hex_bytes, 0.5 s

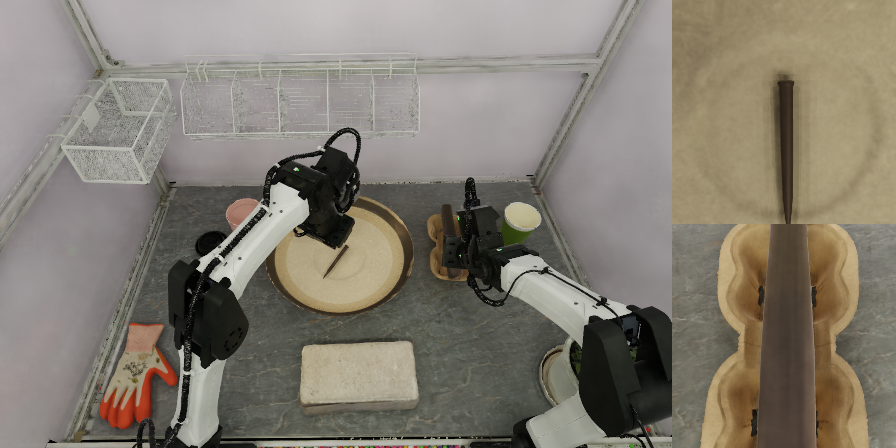R 272 742 525, 6 74 67, 100 -1 -9, 55. L -18 677 511, 18 95 26, 85 -1 -53, 27. Camera 877, -1 78 63, 100 2 0

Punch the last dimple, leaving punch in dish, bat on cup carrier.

8297FD7527FF7F97FE6708107FE75B7E985D7F9B0F
